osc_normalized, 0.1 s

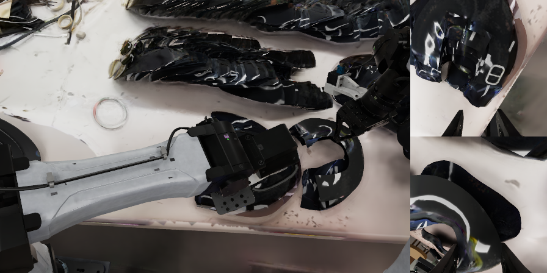R 360 -275 60, -21 19 -96, 52 -81 -27, 50. L 198 -19 109, 18 -7 -98, -89 -44 -13, 40. Camera 18 13 723, 41 3 -91, 11 -99 2

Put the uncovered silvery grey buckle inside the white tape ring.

[-0.001, -0.002, 0.002, 0.000, 0.000, 0.000, 0.01, -0.014, -0.034, -0.021, 0.021, -0.021, -0.073, 0.15]
